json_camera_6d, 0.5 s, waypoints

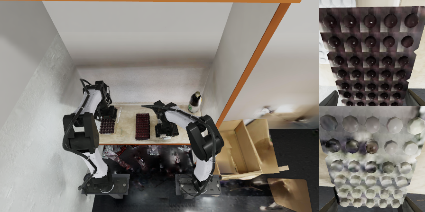R 39 168 970, 1 60 80, 99 -10 6, 75. L -290 76 964, -1 58 81, 100 -2 3, 78. Camera 1310, 1 -57 -82
{"right": {"position": [0.039, 0.168, 0.970], "rotation": [-0.114, -0.797, 0.593, 0.993, -0.097, 0.060], "gripper": 0.075}, "left": {"position": [-0.290, 0.076, 0.964], "rotation": [-0.032, -0.812, 0.582, 0.999, -0.021, 0.027], "gripper": 0.078}}

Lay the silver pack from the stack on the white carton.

{"right": {"position": [0.043, 0.166, 0.974], "rotation": [-0.120, -0.807, 0.578, 0.993, -0.101, 0.064], "gripper": 0.065}, "left": {"position": [-0.290, 0.076, 0.964], "rotation": [-0.032, -0.813, 0.581, 0.999, -0.020, 0.027], "gripper": 0.067}}
